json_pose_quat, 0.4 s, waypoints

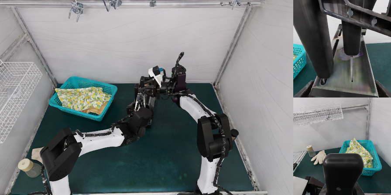R 435 -34 293, 8 99 -7, 99 -9 -13, 30. L 403 -31 200, 97 -6 -25, -6 -100 -2, 85. Camera -127 -46 878, 65 -1 -76, -2 -100 1
{"right": {"position": [0.435, -0.034, 0.293], "rotation": [0.494, -0.568, -0.459, -0.471], "gripper": 0.030}, "left": {"position": [0.403, -0.031, 0.200], "rotation": [0.012, 0.792, -0.031, 0.610], "gripper": 0.085}}

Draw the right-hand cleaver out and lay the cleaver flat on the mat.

{"right": {"position": [0.430, -0.036, 0.345], "rotation": [0.489, -0.554, -0.467, -0.485], "gripper": 0.000}, "left": {"gripper": 0.080}}
